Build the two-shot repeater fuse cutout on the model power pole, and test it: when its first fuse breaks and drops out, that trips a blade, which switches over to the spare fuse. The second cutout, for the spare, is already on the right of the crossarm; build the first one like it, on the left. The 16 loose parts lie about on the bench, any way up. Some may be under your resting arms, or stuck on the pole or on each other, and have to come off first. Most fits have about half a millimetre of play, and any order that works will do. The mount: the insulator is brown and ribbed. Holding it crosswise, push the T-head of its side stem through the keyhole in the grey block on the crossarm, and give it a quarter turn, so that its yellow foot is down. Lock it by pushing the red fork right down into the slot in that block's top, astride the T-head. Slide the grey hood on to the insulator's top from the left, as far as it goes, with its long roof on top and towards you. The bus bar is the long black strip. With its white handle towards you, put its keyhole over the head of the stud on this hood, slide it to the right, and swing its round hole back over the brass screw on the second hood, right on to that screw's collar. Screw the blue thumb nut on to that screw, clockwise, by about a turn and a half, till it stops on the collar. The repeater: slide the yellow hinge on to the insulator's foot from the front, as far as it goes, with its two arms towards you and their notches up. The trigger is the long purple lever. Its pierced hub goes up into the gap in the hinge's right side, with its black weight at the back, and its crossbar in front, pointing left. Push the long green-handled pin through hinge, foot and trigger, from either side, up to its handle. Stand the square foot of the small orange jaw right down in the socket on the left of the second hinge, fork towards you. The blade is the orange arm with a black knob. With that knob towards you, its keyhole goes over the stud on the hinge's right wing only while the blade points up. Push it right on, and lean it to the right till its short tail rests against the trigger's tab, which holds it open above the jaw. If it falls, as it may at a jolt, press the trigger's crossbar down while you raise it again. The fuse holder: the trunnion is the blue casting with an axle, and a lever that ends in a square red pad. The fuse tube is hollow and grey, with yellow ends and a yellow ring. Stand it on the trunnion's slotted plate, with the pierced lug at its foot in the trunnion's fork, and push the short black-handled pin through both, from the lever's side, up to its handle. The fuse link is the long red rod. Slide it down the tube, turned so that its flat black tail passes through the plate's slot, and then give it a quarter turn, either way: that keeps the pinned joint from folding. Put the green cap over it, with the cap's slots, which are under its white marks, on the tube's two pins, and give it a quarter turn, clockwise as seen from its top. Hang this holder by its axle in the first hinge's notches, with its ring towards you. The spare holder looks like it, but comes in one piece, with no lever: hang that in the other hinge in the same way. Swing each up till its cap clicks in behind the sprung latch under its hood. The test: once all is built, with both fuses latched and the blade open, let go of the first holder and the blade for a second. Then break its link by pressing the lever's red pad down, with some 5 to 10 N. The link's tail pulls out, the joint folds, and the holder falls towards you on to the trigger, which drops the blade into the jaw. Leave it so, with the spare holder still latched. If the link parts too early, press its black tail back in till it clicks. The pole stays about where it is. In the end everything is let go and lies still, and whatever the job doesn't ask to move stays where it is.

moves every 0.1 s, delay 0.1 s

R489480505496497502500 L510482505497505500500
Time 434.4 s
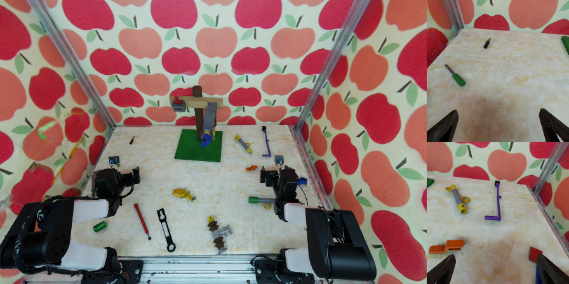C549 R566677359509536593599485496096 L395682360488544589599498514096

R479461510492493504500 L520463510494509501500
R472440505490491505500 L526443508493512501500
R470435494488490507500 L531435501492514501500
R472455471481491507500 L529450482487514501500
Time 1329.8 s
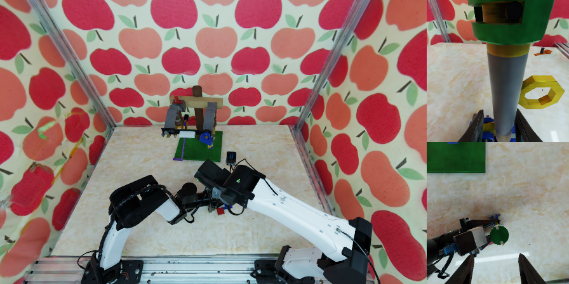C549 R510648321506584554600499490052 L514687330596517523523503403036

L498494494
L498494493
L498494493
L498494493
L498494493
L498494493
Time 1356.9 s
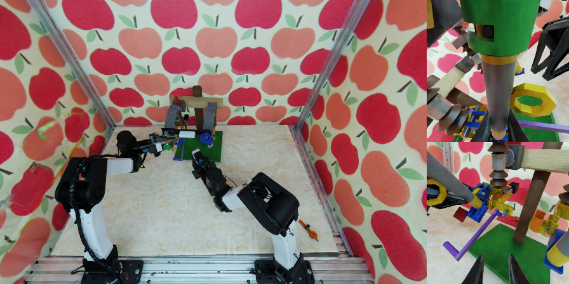C549 R477661365452498588587483547029 L455648377597496523517578440020

L500510501496500500490
L500510501497500500490
L500510501497500500490
L500510501497500500490
L500509501497500500490
L500509501497500500490
L500509501497500500490
L500508501
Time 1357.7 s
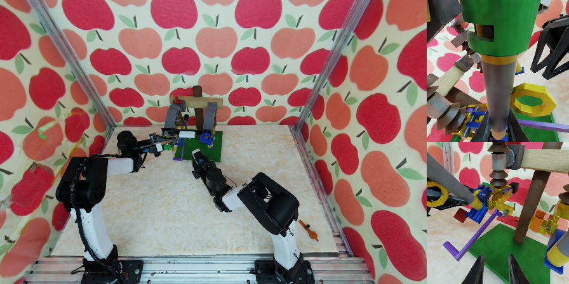C549 R477661365452498588587483547029 L455649377597496523517578439020

L500508501
L500507501
L500507501
L500507501
L500507501
L500507501
L500507501
L499506501
L500504500
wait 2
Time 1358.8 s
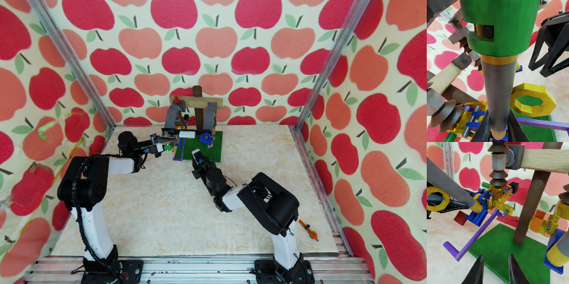C549 R477661365452498588587483547029 L455651377597497523517577438020

hold
L500504500
L499508502
L499511502
L499512503
L499509503
L499506503
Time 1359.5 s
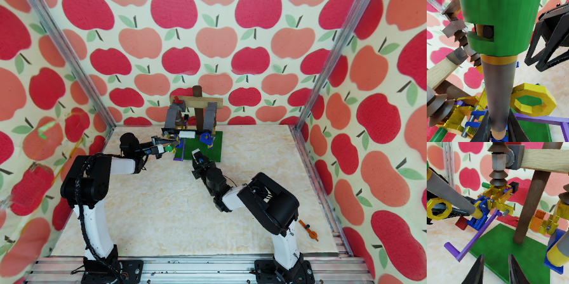C549 R477661365452498588587483547029 L455655378597498524517575436020

L499505502
L499505502
L499505502
L499505502
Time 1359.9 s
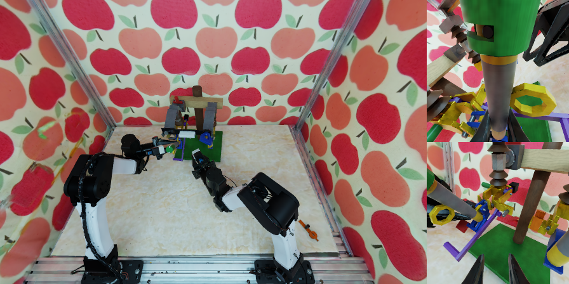C549 R477661365452498588587483547029 L455658379597497524517575437020

L499502501
hold
hold
hold
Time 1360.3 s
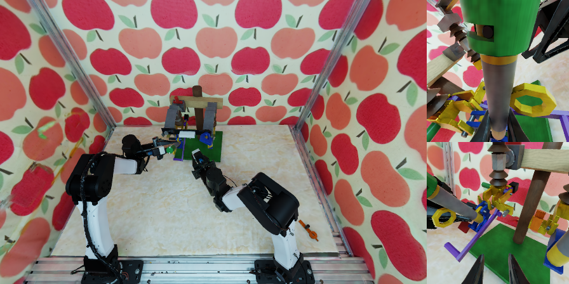C549 R477661365452498588587483547029 L455658379597497524518576437020

hold
hold
hold
hold
hold
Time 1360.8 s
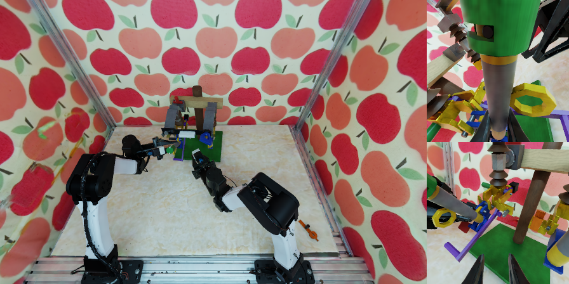C549 R477661365452498588587483547029 L455658379597497524518576438020

hold
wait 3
L502498500493499500490
L503495499487498500490
L504492498481499501490
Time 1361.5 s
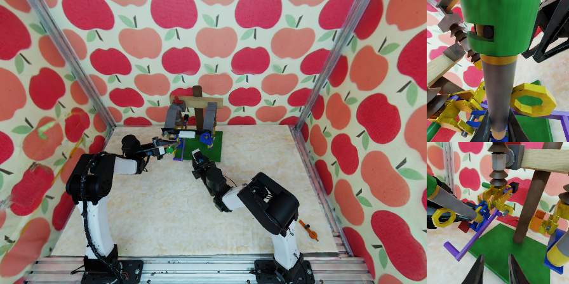C549 R477661365452498588587483547029 L455658379597497524518575437020

L504489496476499501490
L503488497474499502490
L503488498474498502490
L503487498474498502490
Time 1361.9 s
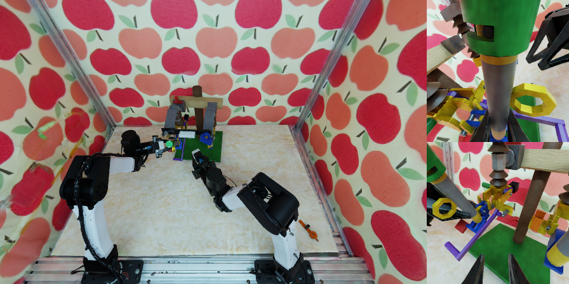C549 R477661365452498588587483547029 L455656379597503524517562424020

L503488498474498503490
L503488499474497503490
L503488499475497503490
L502491499482497503490
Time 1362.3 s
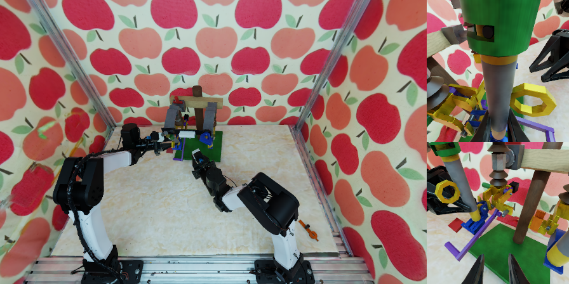C549 R477661365452498588587483547029 L456653380597510522516540410020

L502494498488497503490
L502496498493497502490
L502496498496497502490
L501496498496497502490
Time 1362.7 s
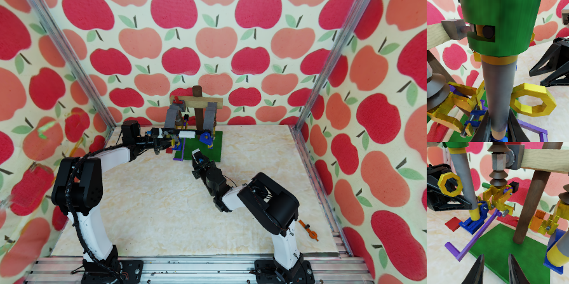C549 R477661365452498588587483547029 L456652380597512521516534407020

L501496498496497502490
L502496498496497502490
L502496498496497502490
L501496498496497502490
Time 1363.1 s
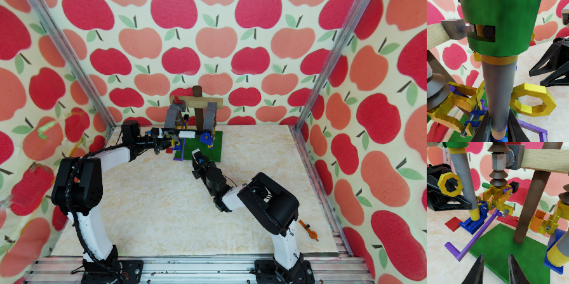C549 R477661365452498588587483547029 L456652380597512521516534407020

L502496498496497502490
L502496498496497502490
L502496498496497502490
L502496498496497502490
L501498499498498501490
L500501500500500500490
L500501500500500500526
L501501500500500500526
L502501499500500500521
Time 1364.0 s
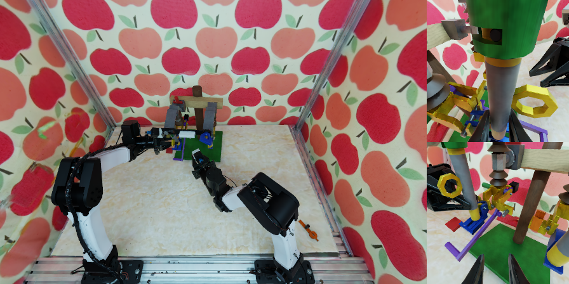C549 R477661365452498588587483547029 L456652380597512521516535408044

L502502499
L502503498
L502504498
L502505498
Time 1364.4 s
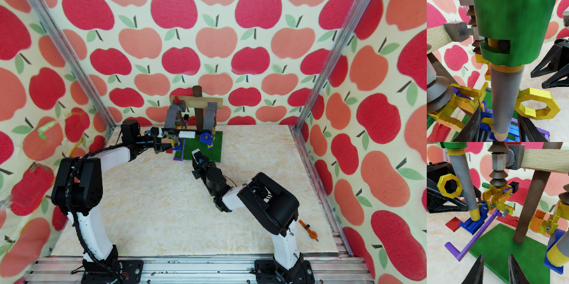C549 R477661365452498588587483547029 L456651380597511522516535408044

L502504498
L501505498
L501505498
L501505498
L502505498
L502505498
L501505498
L501505498
L501505498
L501505498
L501505498
L501505498
L502504498
L501504498
L501503498
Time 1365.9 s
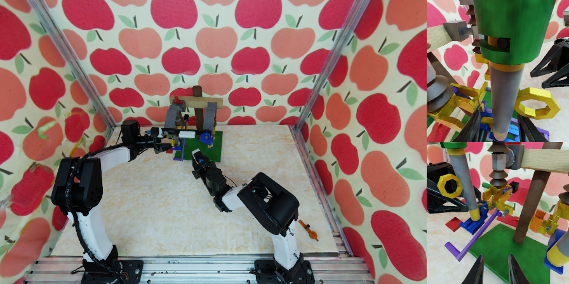C549 R477661365452498588587483547029 L456652380597512522516535408044

L501503498
L501503498
L501503498
L500503499
L501503498
L501503498
L501503498
L500503498
L500503498
L500503498
L501503498
L501503498
L501503498
L500502499
L500503499
R498507498493498497508 L488501497
R496514496486497493508 L476500495
R495518490480495490505 L468498492
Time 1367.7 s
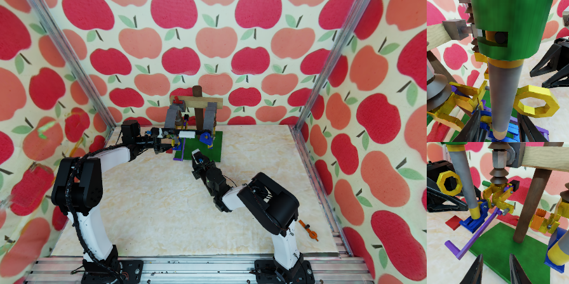C549 R477664365452504587586482548036 L454653380597513522517534408044

R495514485478494490500 L464493489
R498512480476494490500 L474485485496496501500
R501516476475495490500 L483478482492490503500
R506521470473496488500 L489472478490485504500
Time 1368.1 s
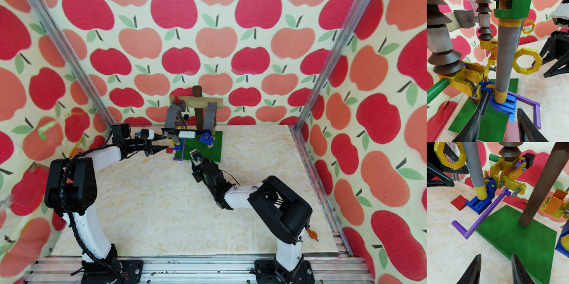C549 R477668361450527582582484555036 L443654378595515527522529407044

R510523466472496488500 L490472480489482505500
R520521466472498487500 L492480483487479504500
R528518467473499487500 L494488485484478504500
R536515469475501486500 L495495486484478503500
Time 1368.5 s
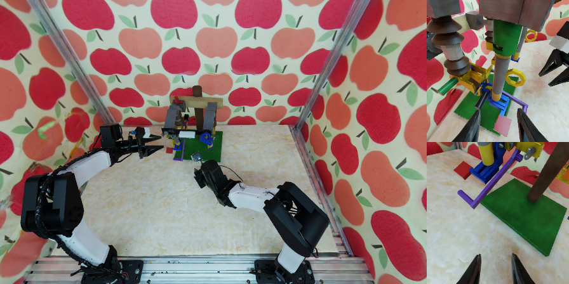C549 R482673353454553571579488560036 L440647371588524542537522410044

R542513472477502486500 L496494488485478503500
R536510477482502488500 L497495490488483502500
R536507476483502489500 L496496490489483501500
R537505474483501489500 L495498489490482501500
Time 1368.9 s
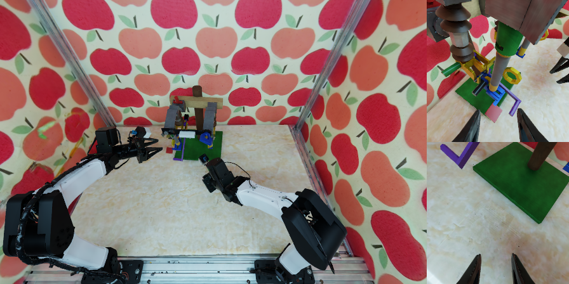C549 R492677348463569562579488560036 L440646368579532552550514415044

R536501476484501490500 L496499487490483501500
R539498480486502490500 L497496487492484501500
R541498483487501490500 L496495488493484501500
R546499484488501489500 L495498487492483500500
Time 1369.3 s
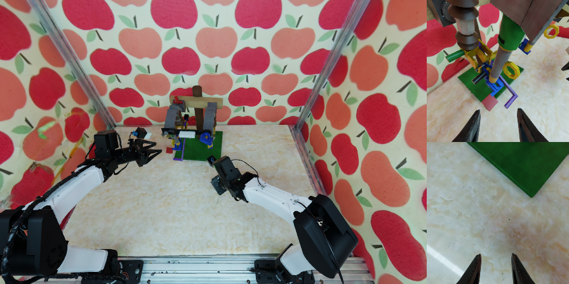C549 R505679343474582552580489558036 L439647364569539561564507423044

R534498486491500491500 L496498490494487500500
R532496483491499492500 L494498490494486500500
R534496481489499492500 L493499489495485500500
R542494480488501491500 L493500485494484500500
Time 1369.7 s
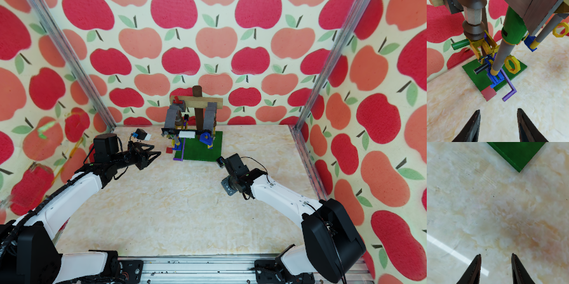C549 R517680340483588544581487558036 L438648360560545566573503432044

R532493483491500493500 L494497488496487500500
R531494483492499493500 L493496489497486500500
R535496485492499493500 L491499488496485500500
R544496487491500492500 L491501484496484500500
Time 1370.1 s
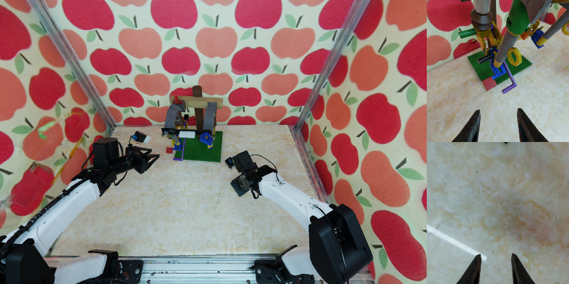C549 R528679338491592537581485556036 L436648356551549571581501441044

R534496489493499494500 L491498488497487500500
R531495485492498494500 L489498488498485500500
R533494483492498495500 L488499487498484500500
R541493481490499494500 L487501482497482500500
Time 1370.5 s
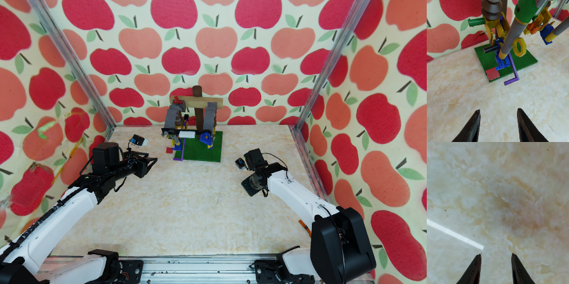C549 R540680336498595531582484555036 L434649352541553574588500452044

R531492483492498496500 L489498487499486500500
R528493480491497496500 L486498487499485500500
R530494478491497496500 L483501486499483500500
R538494476490498496500 L482502482499481500500
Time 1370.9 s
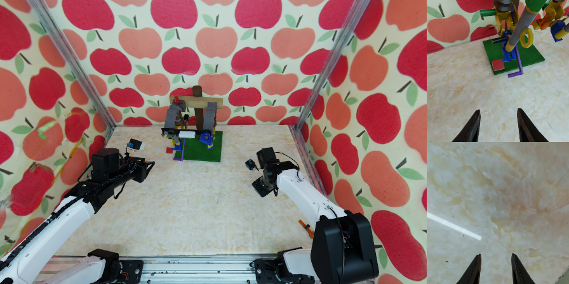C549 R552679333504597524582483555036 L431650347531555578593500463044

R529494480492498497500 L485499487501485499500
R527495478491497497500 L489497494501489499500
R530495477491496497500 L492497499501493499500
R538495475490497497500 L496497500501496499500
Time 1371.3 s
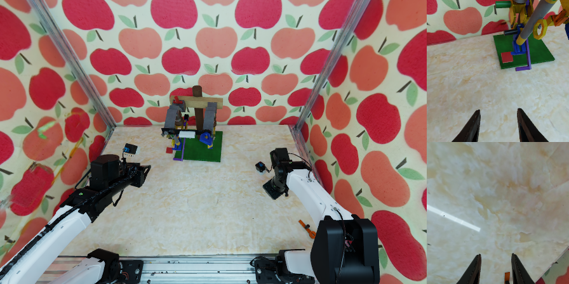C549 R563679329507598517582485555036 L428650344522556580596500474044

R528494479492497497500 L498496500502497499500
R525494476492496498500 L499496500502498499500
R526494472491496498500 L499496500502498499500
R534494467490497499500 L500495500502499499500
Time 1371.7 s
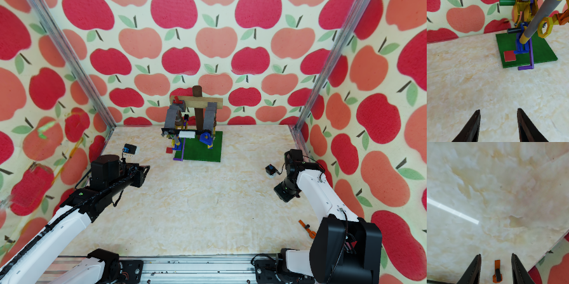C549 R574679325509599512583486554036 L428651344521557580597500475044

R524495472491497499500 L500495500502499499500
R521495469490495500500 L500495500502499499500
R521495466489495501500 L500495500503499498500
R526495459488497502500 L500495500503499498500
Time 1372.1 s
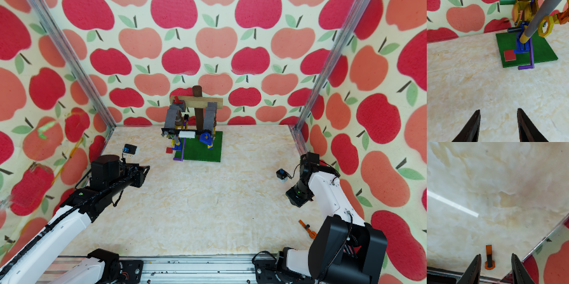C549 R584679319510599505583489554036 L428651344520557580597500475044

R517495467490497502500 L500495500503499498500
R512495466490495503500 L500494501503499498500
R509495466490495504500 L500493501503499498500
R511495464490496504500 L500493501503499499500
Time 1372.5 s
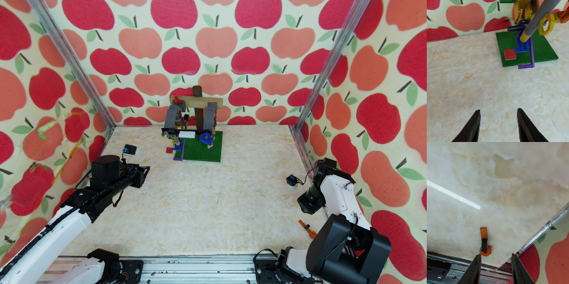C549 R592679311509600498584493554036 L428651344520557579597500475044

R508495466491496504500 L500493501503499499500
R503495472492496504500 L500493501503499499500
R498500479494496504500 L500493501503499499500
R494504484495496503500 L500493501503499499500
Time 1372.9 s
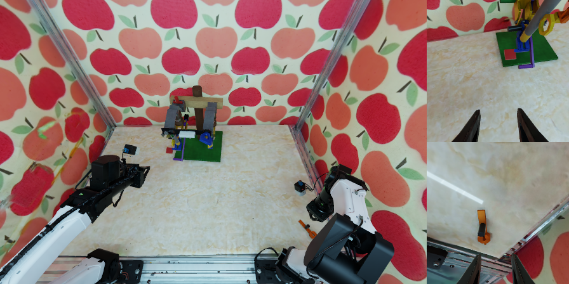C549 R596679305508599494584497555036 L428651344520557579597500475044

R492507486495497503500 L500493501503499499500
R492509486495498503500 L500493501503499499500
R493509487496499503500 L501495502
R494510488496499503500 L501496502
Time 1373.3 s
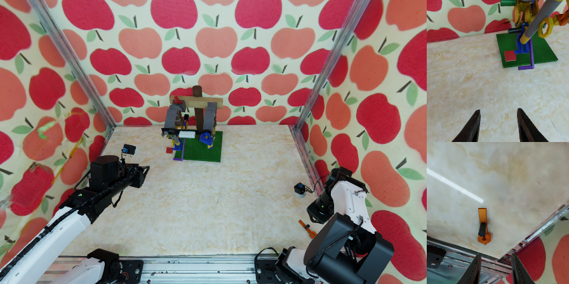C549 R596681304508599493583497556036 L427650344520556580597500476044

R493510488496499503500 L501498502
R493508489496499503500 L500498502
R492505489495499503500 L500498502
R492504489495499503500 L500498501
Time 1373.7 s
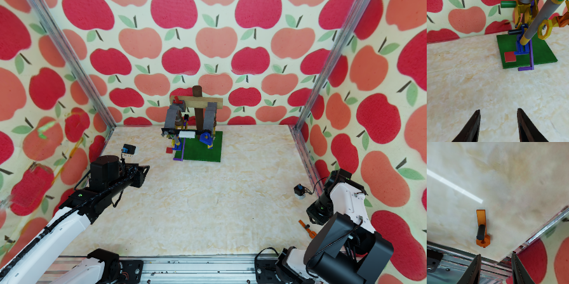C549 R597683304508599494582496556036 L428650344520556581597500476044

R492503488495499503500 L500498501
R491503488495499503500 L500498501
R491503488495499504500 L500498501
R491503488495499504500 L500498501
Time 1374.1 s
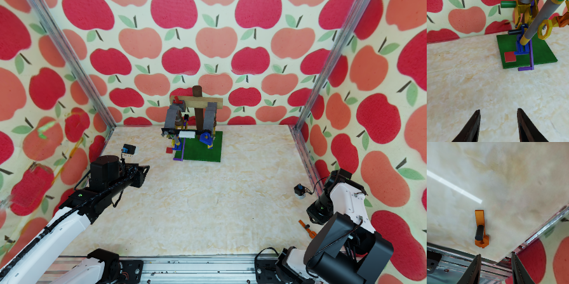C549 R597683304509599495582496557036 L428650344520555581597500476044

R491503488495499504500 L500498501
R491503488495499504500
R491503488495499504500
R491503488495499504500
R491503488495499504500
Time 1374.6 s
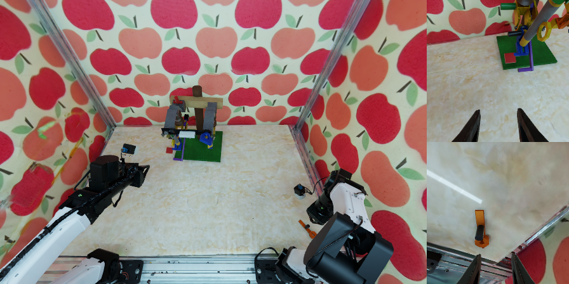C549 R597683304509599495582496557036 L428650344520555581597500476044

R491503488495500504500
R491503488495500503500
R493502490496500503500
R494501492496500502500
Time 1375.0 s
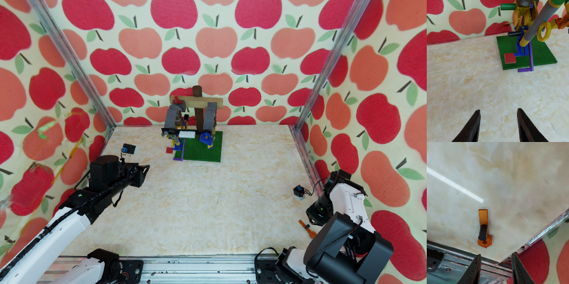C549 R596684303507599493582498557036 L428650344520555581597500476044

R495500493497500502500
R495500494497500502500
R495500494497500502500
R495500494497500502500
R495500494497500502500
R495500494497500502500
R496500495
